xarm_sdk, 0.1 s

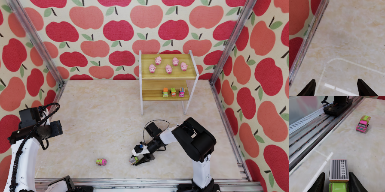R 152 2 23, -45 78 -44, 87 49 -3, 41. L 260 406 177, 53 17 -83, 33 -95 1, 69. Camera -110 -40 890, 63 -1 -78, -2 -100 0
right.set_servo_cartesian([152.4, 2.3, 22.9, -175.8, -64.0, 115.6])
right.set_gripper_position(375)
left.set_servo_cartesian([259.7, 405.8, 177.0, 179.2, -33.7, 19.5])
left.set_gripper_position(634)

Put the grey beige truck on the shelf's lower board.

right.set_servo_cartesian([155.2, 2.3, 18.3, -178.5, -63.0, 117.8])
right.set_gripper_position(291)
left.set_servo_cartesian([259.6, 405.5, 176.9, 179.1, -33.6, 19.5])
left.set_gripper_position(635)
